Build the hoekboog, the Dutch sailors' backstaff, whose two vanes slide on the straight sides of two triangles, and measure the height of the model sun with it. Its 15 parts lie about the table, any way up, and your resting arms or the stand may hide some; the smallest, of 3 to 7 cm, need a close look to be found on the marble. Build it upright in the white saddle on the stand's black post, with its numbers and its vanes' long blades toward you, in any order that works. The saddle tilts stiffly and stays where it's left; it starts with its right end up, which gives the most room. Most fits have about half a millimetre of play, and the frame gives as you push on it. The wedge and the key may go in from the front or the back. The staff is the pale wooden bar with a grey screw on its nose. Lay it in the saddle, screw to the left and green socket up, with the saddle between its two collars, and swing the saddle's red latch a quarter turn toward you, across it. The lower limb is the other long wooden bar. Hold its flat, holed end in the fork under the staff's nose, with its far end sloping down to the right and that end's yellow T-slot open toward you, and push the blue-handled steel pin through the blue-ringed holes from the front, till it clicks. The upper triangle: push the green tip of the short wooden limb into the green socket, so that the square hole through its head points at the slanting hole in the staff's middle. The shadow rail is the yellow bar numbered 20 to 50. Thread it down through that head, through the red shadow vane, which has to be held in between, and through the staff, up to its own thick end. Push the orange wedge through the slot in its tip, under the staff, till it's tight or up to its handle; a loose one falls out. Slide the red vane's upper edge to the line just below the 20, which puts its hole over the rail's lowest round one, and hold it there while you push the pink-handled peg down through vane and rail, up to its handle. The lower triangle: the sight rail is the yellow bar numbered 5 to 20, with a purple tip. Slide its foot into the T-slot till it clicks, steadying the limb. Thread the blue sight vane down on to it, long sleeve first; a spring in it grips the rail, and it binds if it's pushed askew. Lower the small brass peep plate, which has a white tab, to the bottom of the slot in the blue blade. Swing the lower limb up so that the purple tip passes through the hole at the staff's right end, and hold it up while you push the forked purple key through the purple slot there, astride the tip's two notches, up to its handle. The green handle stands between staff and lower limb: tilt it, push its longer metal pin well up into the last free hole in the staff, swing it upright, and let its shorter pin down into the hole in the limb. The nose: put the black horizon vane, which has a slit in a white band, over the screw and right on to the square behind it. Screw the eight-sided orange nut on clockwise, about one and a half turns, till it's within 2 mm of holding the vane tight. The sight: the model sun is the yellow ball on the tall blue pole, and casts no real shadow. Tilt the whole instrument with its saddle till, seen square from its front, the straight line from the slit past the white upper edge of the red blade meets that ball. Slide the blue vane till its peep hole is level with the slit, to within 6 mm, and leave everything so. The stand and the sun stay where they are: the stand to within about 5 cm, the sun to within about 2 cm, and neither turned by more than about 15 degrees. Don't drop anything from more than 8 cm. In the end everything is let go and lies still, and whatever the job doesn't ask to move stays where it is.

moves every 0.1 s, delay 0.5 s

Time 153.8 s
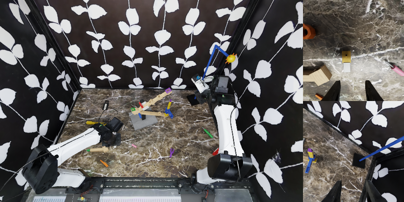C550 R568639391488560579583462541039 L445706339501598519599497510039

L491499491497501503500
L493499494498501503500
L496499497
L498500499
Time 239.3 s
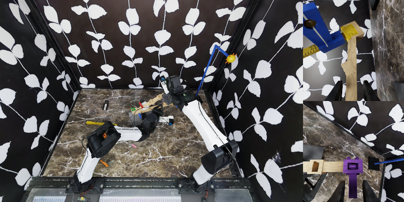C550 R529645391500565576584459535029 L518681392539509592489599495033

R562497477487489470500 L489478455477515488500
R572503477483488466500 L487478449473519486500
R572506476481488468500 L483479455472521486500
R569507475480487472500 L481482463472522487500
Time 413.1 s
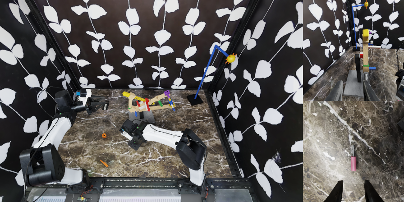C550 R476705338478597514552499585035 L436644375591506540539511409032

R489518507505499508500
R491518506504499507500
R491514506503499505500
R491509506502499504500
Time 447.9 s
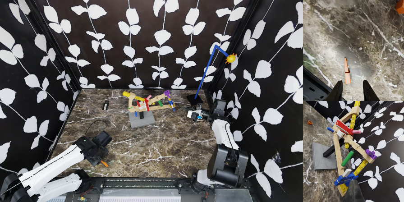C550 R545654371410510543521423561000 L429705317493599513564494577032

R501500502 L498501499
hold
hold
hold
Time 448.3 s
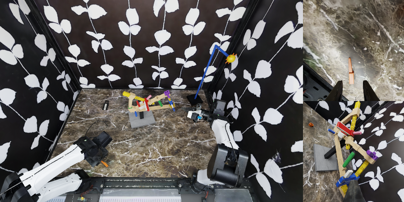C550 R545654370410510542521424562000 L427706315490599510563498578032

hold
hold
hold
L502505505502500500500
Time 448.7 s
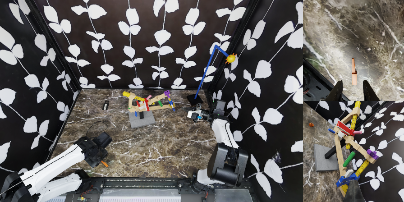C550 R545655370410510542521425562000 L426706314489599509562500578032

L504511509504500500500
L505518510504500500500
L506520510504501500500
L506519510504501500500
L505515509504501500500
L504512508504501499500
L503510507503501499500
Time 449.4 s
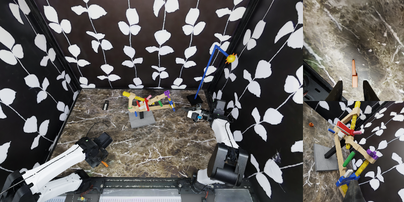C550 R545655370410510542521425562000 L426709314488599508562501578032

L502509506
L502506506
L500505504501501500500
L499504502
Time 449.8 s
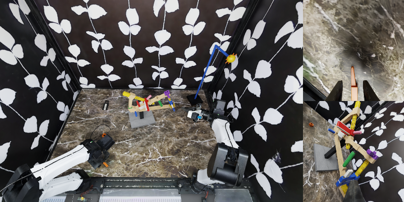C550 R545655370410510542521425562000 L426715314486599509563502578032

L497505500500501501500
L498503501
L499501503
L500500504
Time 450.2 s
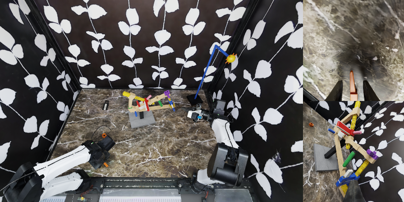C550 R545655370410510542521425562000 L426718315486599509563502578032

L500500504
L500500503
L500500503
L500500503
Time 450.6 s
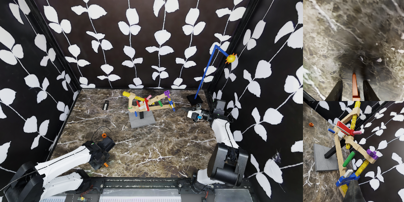C550 R545655370410510542521425562000 L426719314485599508563503578032

L500500502
hold
hold
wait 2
L500500500500499500468
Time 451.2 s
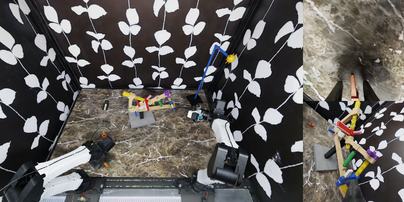C550 R545655370410510542521425562000 L426719315485599509563502577032

L500500500499499500468
L500500500500499500488
L500500499499500500495
L500500499499499500495
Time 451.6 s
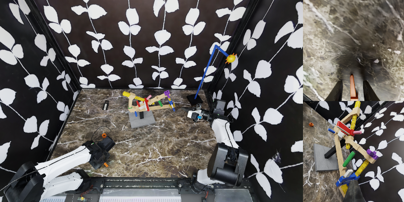C550 R545655370410510542521425562000 L426719315485598509564502577032

L500500499499499500495
hold
hold
hold
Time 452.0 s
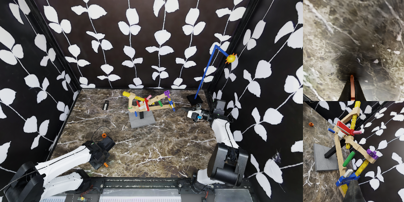C550 R545655370410510542521424562000 L426719315485598510564502577006

hold
R499496501499501501514 L497497497498500501495
R498493503499501503509 L494493494497500502495
R495489501498501505519 L495483495498500502495
R491487497496501507511 L498473497
R485484491495500508521 L511466512506500495495
R482480489496500509514 L520465524512500490495
R481479488495501511514 L532466538520500483495
R481480488493502512508 L542465550526499477495
R480478488491503515500 L550459559531499471495
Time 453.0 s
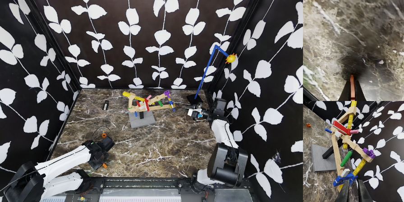C550 R545653372410508544524427564018 L424718314483598507563505577006

R478476488490504518500 L556451564535499468495
R474474488486506523500 L556439564536499465495
R471472488483508527500 L556429562537499464495
R467468487480510531500 L552417556538500463495
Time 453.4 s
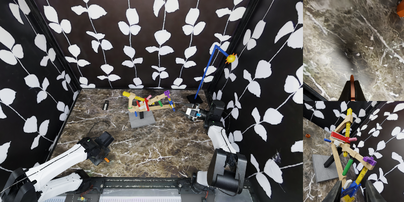C550 R540650369410503543531434569040 L430709321493598519563490577006

R465466486478512534500 L549407552539501462495
R465467486477512535500 L546396545539504461495
R467470488476513535500 L544390540540506461495
R471472490477513534500 L541385534540509461495
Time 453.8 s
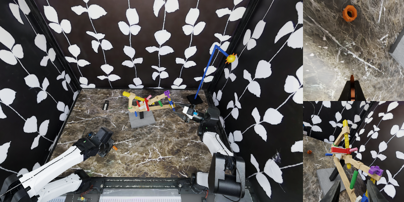C550 R531647366410494544541451577043 L442700336515588546555454570006

R474475491477513533500 L539380528542512461495
R478478492477513532500 L532380521543514464495
R479478492477513532500 L527383513543515466495
R480475492477513533500 L519388502543516470495
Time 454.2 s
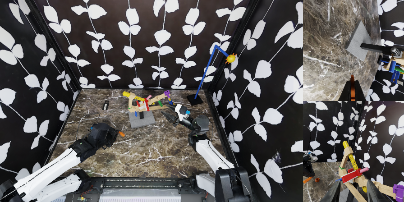C550 R515637358415478548552482583043 L453681350537561570536421550006

R479470492478513534500 L513392493543516473495
R477467490478512534500 L507398483544515477495
R475467487478510535500 L503405476543515480495
R475468485480508532500 L499413469543514483495
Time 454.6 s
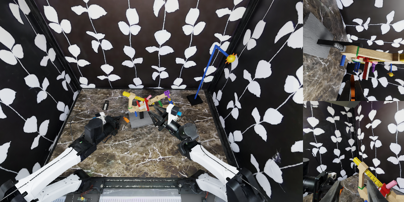C550 R500630350424466556554517583043 L461658360554524581512403521006

R475471485482506529500 L496421464542513485495
R481477487487504521500 L494430459540512488495
R486482489492502514500 L493438456538511490495
R497489495496502508500 L492448458534509492495
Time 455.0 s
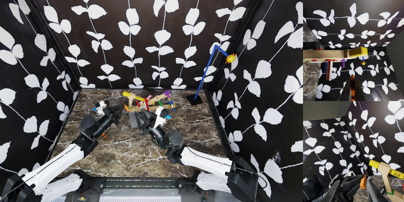C550 R485624343436462567547550573043 L464636363562486577492401489006

R503492498499502505500 L493457461531508494495
R505495499500502503500 L495470469523506496495
R504495499 L497479476517505498495
R503496498 L499484480512505499495
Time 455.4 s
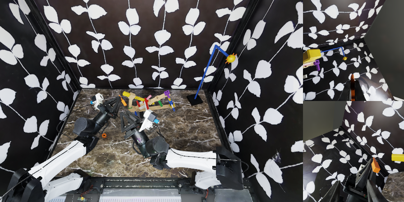C550 R472617337446460574533571563043 L463619360564457564479411461006

R503496498 L499487483509504499495
R502496498 L500488484508504499495
R501497498 L500489484508504499495
L500489485507504499495
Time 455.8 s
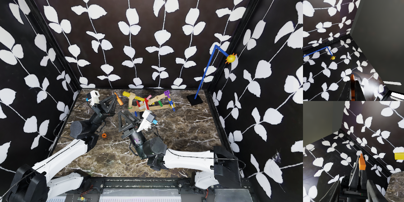C550 R472615336449459576531574560043 L461611355564442551473422444006

L500490485507504499495
L500491488506503499495
L500493491505502499495
L500495494
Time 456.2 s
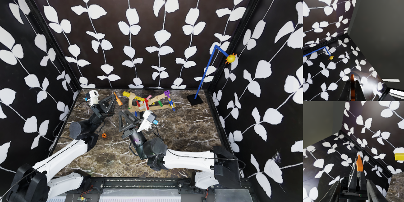C550 R472615336450458576530574560043 L461610354564440549473423442006

L500498497
hold
hold
hold
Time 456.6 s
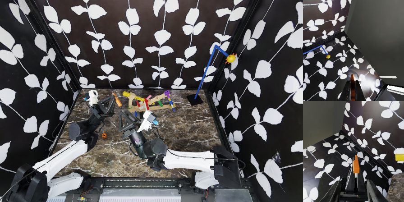C550 R472614336450458576530574561043 L461608351565438544471426439006

hold
R497499502500498499500
R493498503501497499500
R490495507502496498500
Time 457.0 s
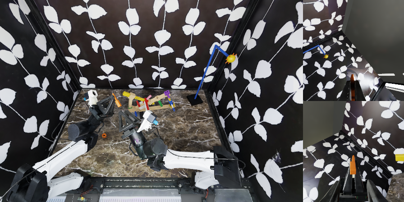C550 R472614336450458576530574561043 L461607350565436542470428437006

R485496511502495497500
R487500510501495497500
R487502511501496497500
R488503510500496497500
R489502510500497497500
R490501509500498498500
R491501508
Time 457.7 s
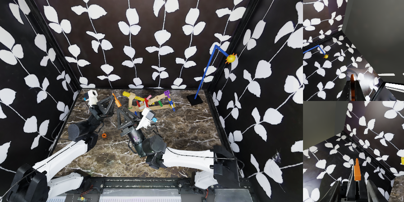C550 R471611337449456574528573563043 L461607350565436542470428437006

R491502509
R493503508
R494502507
R494501507499498499500
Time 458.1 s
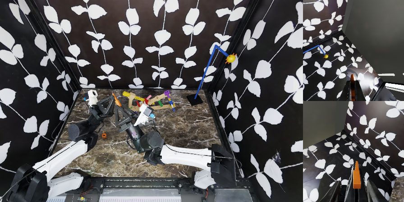C550 R468610340448456573529572563043 L461607350565436542470428437006

R494502506
R495504505
R495506504
R496506503
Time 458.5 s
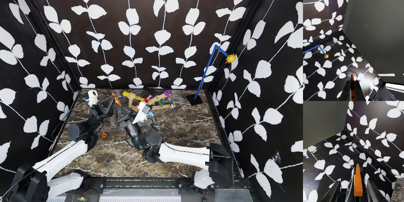C550 R467609342448456573529572564043 L461607350565437542470428438006

R496506503
R496506503
R496505503
R497504501
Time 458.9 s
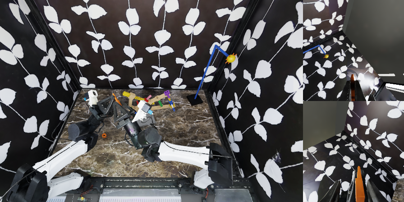C550 R467608343449456573528572563043 L461607350565437542470428438006

R498502500
hold
hold
R501500500500501500460
R501500500500501500460
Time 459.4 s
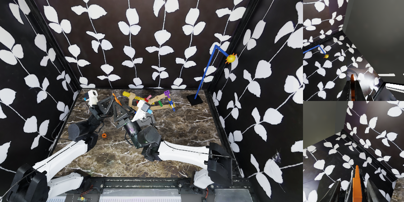C550 R466609344447457573528572563043 L461607350565437542470428438006

R501500500500501500481
R501498500501501501490 L501501502
R501498500501501501490
R501498500501501501490
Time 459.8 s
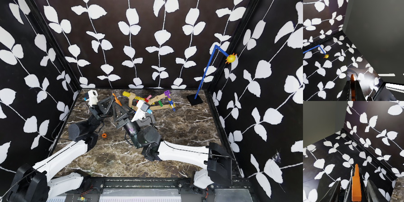C550 R466609344446457573528572563031 L461607350565437542470428438006

R502498500
R502498500
R502498500
R502498500
R502498500
R502498500
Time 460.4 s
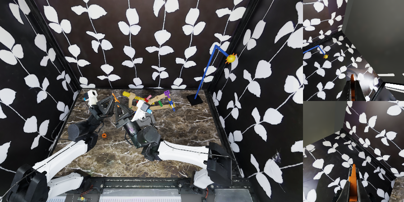C550 R466610344447457573529572563011 L460607350564436542470428437006

R502499500
R502499500
R502499500
R502499500
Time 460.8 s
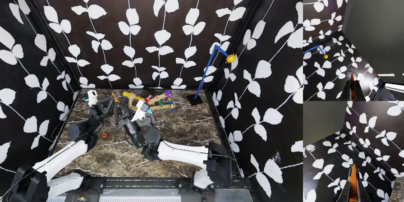C550 R466610344447457573529572563011 L460607350564436542470428437006

R502499500
R502499500
R502498500
R501498500
R501498499
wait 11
L501500500
L501500500500500500519
L501500500500500500519
L501500500500501500514
R498503500 L499496495
R496506501498499496490 L497493493503501498500
R496506501498499496490 L497492493503501498500
R496506501498499496490 L497492493503501498500
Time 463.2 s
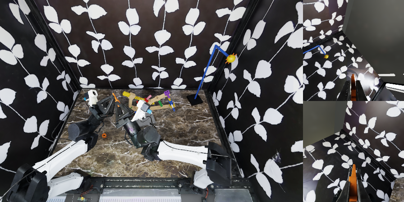C550 R466609344448456573529572563011 L461607350565437543471427438016

R496506501499499497490 L497493493503501498500
R496505500 L497493494503501498500
R498503500 L498495495
R498503500 L498496496
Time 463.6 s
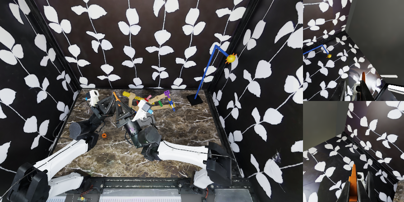C550 R467608344449455573528572564011 L461609352566439545472426439023

R498502500 L499498498
hold
L501501501
L501502502
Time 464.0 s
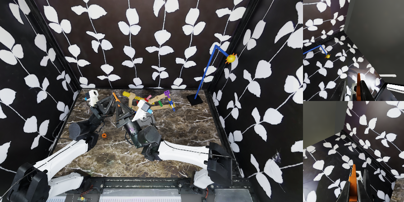C550 R466609344448456573529572563011 L461608351565437543471427438023

L501502502
L501502502
L501502502
L500502502
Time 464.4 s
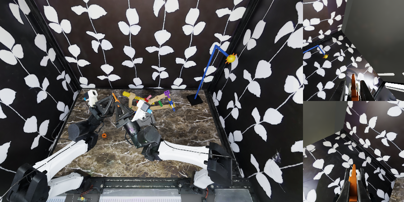C550 R466609344447457573529572563011 L461607350565436541470429437023

L500502502
L501502502
L501502501
L501502502
L500502502
L500501502
L501501502
L498504499
L495506496
L490511492
L486514490
L484512487
L486507486504500499500
L489505487504501499500
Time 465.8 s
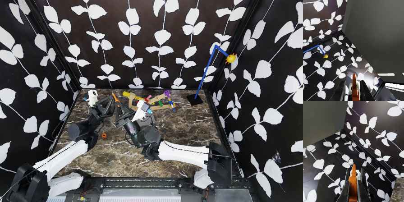C550 R466609344447457573529572563011 L461607350565436542470428437023

L490504488504501499500
L491504489503501499500
L491504489503500499500
L491503488503500499500
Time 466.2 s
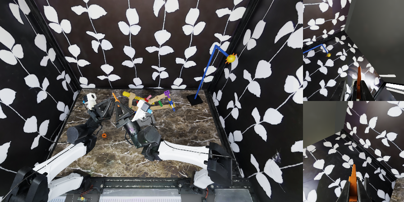C550 R466609344447457573529572564011 L458612349565438544471426439023

L491503489503500499500
L493502491503500500500
L495501493
L496500493
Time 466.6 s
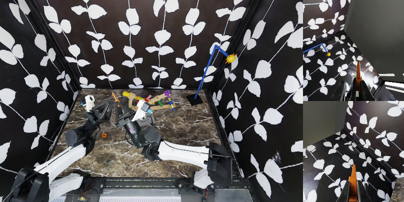C550 R466609344447457573529572564011 L455614347565438543470427439023

L496500494
L496500494
L497500496
L499500497
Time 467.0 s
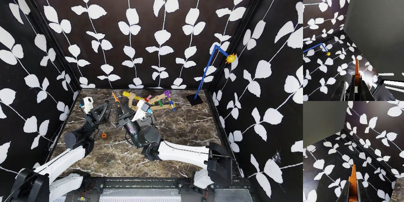C550 R466609344447457573529572564011 L454615346565437542470427438023

hold
hold
hold
hold
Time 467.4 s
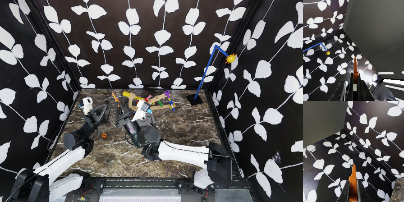C550 R466609344447457573529572563011 L453615345566437541470428438023

R502513504496502497490
R504525507492505493490
R512548511486509487490
R520563512481512483490
R530572511479513483490
R537572509479514486490
R540573506479515489490
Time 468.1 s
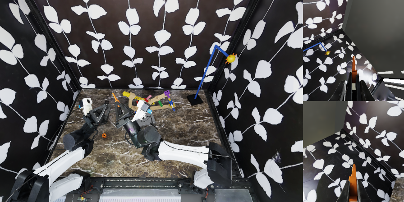C550 R466610344447458574530572563011 L453615344566436540470429437023

R541574506480515491490
R543571503482515492490
R545567501484515493490
R543550505490513495490
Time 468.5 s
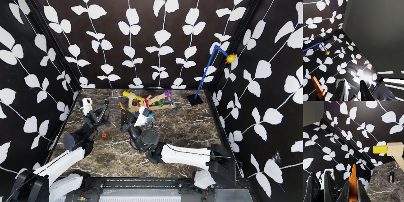C550 R470631348449481584548575546011 L453615344566436540470429437023

R541535510496511496490
R537510522505508498490
R535490532512505501490
R531474538518503501490
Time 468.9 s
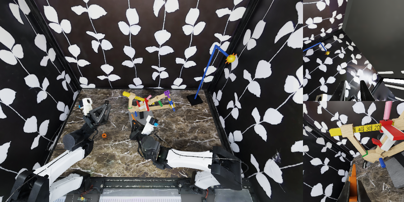C550 R481656348459504591562574525011 L453615344566436540470429437023

R528469539520502500490
R519476536516501498490
R514484533512501498490
R506489524507500498490
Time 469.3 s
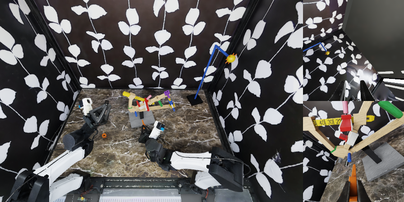C550 R494670352469513594571569513011 L453615344566436540470429437023

R500490519504500500490
R496485511504500502490
R496485506504499502490
R497488502503499502490
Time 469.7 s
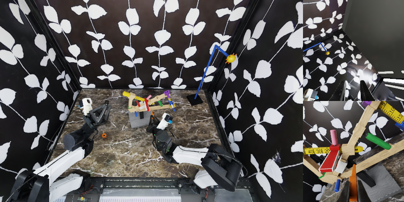C550 R505667366477501597573566517011 L453615344566436540470429437023

R498489501503500501490
R499489501503500501490
R499489502503500501490
R499490502503500502490
